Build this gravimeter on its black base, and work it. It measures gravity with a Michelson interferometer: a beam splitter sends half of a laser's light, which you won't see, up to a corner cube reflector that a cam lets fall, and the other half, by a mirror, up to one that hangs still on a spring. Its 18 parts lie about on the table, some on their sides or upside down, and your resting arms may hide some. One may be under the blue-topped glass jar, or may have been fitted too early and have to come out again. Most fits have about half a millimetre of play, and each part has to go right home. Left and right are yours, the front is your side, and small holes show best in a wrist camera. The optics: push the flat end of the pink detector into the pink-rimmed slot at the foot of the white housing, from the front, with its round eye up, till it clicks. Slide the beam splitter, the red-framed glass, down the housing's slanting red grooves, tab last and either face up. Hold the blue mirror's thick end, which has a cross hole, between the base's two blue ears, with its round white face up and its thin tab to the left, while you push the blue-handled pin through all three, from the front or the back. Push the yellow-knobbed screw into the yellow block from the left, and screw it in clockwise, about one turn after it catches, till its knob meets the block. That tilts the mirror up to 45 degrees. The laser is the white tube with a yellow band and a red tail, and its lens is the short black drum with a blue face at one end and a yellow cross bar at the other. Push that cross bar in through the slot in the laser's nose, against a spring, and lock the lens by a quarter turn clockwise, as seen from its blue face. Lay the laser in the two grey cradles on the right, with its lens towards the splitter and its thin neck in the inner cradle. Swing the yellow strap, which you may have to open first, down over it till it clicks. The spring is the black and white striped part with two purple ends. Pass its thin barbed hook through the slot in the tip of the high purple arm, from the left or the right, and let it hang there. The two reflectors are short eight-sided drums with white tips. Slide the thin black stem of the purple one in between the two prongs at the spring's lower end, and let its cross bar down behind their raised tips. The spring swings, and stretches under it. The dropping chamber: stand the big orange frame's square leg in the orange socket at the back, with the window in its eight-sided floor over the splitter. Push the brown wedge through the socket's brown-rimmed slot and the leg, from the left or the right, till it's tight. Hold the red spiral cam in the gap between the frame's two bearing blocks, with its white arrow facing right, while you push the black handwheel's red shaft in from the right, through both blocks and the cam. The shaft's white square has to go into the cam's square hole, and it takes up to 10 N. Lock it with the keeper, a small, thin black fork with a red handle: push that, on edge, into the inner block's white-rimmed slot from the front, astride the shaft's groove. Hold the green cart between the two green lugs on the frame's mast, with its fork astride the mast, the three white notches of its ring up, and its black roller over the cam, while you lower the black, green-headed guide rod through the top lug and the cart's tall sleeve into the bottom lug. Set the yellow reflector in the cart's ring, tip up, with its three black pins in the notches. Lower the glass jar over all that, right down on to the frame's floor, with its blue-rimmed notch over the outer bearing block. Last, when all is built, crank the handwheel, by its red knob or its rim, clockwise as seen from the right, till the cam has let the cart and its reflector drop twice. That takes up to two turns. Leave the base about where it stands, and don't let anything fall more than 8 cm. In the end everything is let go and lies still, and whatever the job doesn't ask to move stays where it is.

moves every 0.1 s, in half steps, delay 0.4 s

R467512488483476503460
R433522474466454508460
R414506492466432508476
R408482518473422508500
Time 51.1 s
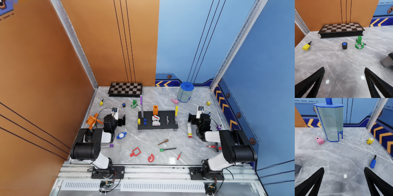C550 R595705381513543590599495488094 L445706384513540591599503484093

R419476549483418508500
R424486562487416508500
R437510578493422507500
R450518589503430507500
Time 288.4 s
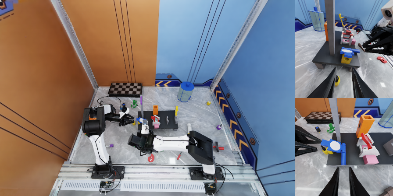C550 R496699349501553585600499499022 L475701367596526496501481402035

L508504484446502497500
L508504484459502496500
L508504484471502497500
L509504487478500497500
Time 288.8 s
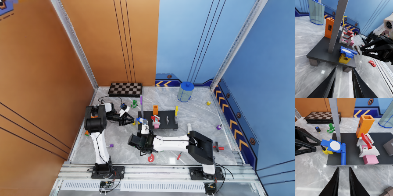C550 R496699349501553585600499499022 L475701366597524490501459409035

L509506490481500497500
L509508490482500498500
L508508491485500497500
L507504493489500498500
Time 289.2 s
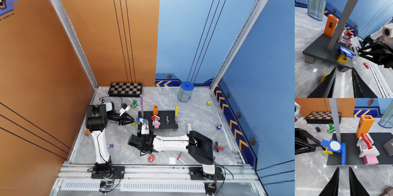C550 R496699349501553585600499499022 L475701365597523487501448415035

L504500498492500497500
hold
hold
L502496504
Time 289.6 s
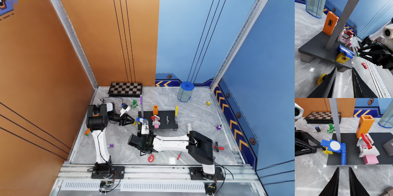C550 R496699349501553585600499499022 L476702364597522485500443418035

L501496506
L499496504
L501498503
hold
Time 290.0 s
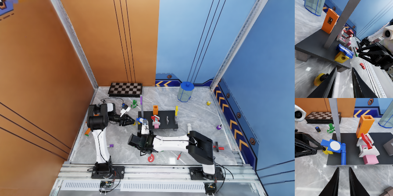C550 R496699349501553585600499499022 L476702363597520484500439421035

hold
hold
L497500501502500501494
L494500501502500501494
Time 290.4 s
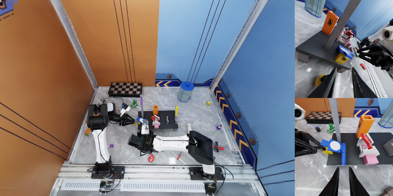C550 R496699349501553585600499499022 L476702364597520485500440420035

L498500499502500501488
L504500498502502501488
L504500498510502499488
L504498498520500499489
L503498499533500501491
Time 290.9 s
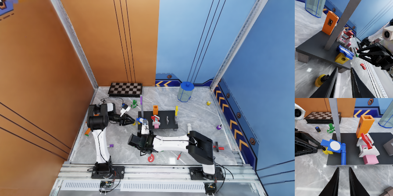C550 R496699349501553585600499499022 L476702364597520485500441420028

L501496498543500500493
L501490503552500501495
L500488507558500500500
L499490509558498500500
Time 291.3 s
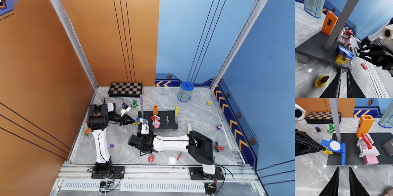C550 R496699349501553585600499499022 L477702364597520485499443418010

L498492511558498500500
L497492512558498500500
L495490514560498500500
L497490512560498500500
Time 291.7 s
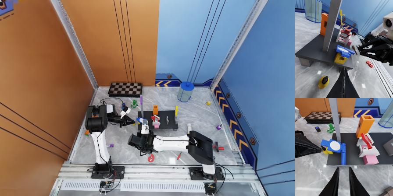C550 R496699349501553585600499499022 L477703363597523489499460409000

L498490513560498500500
L497488515560498500500
L498488518560498500500
L497486515559498499500
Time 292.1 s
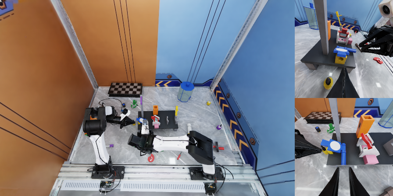C550 R496699349501553585600499499022 L477703362597525494499481402000

L499486516562498498500
L499484516562498498500
L498484518562498498500
L497482519562498498500
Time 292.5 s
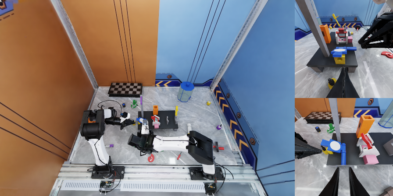C550 R496699349501553585600499499022 L477704362597526500499505400000

L497480519562498498500
L498480518562498498500
L498478518562498498500
L498476518562498498500
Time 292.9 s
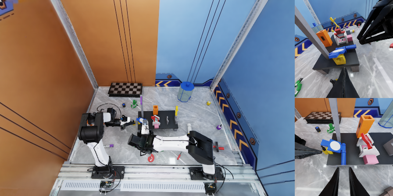C550 R496699349501553585600499499022 L477704362597525507499528404000

L498476518562498498500
L498474518562498498500
L498474518562498498500
L498470518563498499500
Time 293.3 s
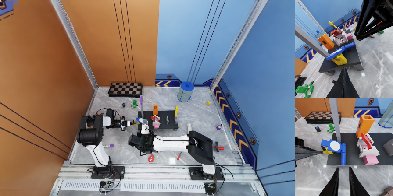C550 R496699349501553585600499499022 L477705362597523512499550413000

L498468518564500498500
L496470517563500499500
L497472515563498499500
L497480512560498500500
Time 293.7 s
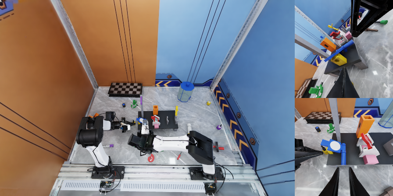C550 R496699349501553585600499499022 L477706362597519517500568426000

L496484509559498499500
L498482511559498499500
L502478508560500500500
L500474507560498500536
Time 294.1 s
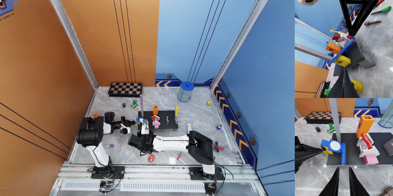C550 R496699349501553585600499499022 L478704363597514521500584446000

L497472508560498500536
L493474507539496500521
L488474511520492499500
L486474510507492500500
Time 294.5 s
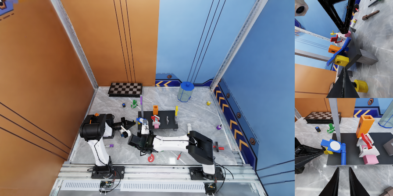C550 R496699349501553585600499499022 L478705364597508523500594466007

L488480507504492501500
L490480508504492501500
L490482508509492501500
L490482508509492501500
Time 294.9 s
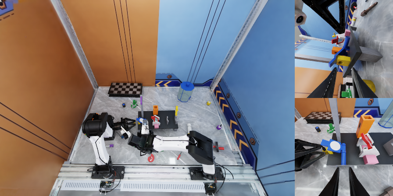C550 R496699349501553585600499499022 L478704365597505523500598480035

L490482508509492501500
L490484508509494501500
L492488509507494500500
L496494507504496501500
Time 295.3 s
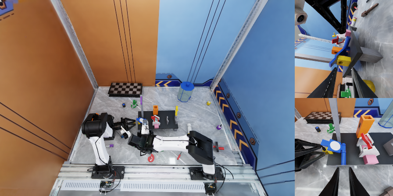C550 R496699349501553585600499499022 L478704364597505523500598478035

L499498504
hold
hold
hold
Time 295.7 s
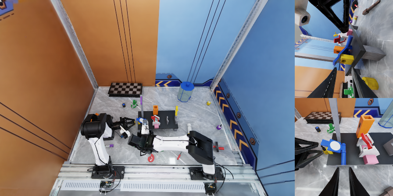C550 R496699349501553585600499499022 L477702365597504526500598482035

hold
L501502498486500500500
L501502498471500500500
L501500498460500499500
